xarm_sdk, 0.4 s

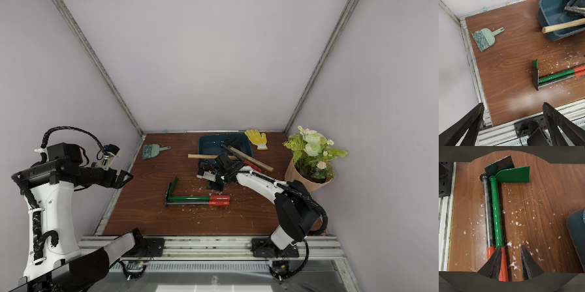R 263 1 104, 4 63 -78, 99 -14 -6, 32. L 230 355 278, 50 -15 -85, -28 -96 0, 94. Camera -52 -63 798, 64 1 -77, 0 -100 -1
right.set_servo_cartesian([262.9, 0.8, 104.1, -175.3, -38.7, 79.0])
right.set_gripper_position(294)
left.set_servo_cartesian([230.5, 355.3, 278.3, -179.9, -31.7, -16.5])
left.set_gripper_position(850)

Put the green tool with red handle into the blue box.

right.set_servo_cartesian([237.7, 25.7, 83.9, -178.7, -40.8, 86.9])
right.set_gripper_position(290)
left.set_servo_cartesian([230.4, 355.3, 278.2, -179.9, -31.6, -16.6])
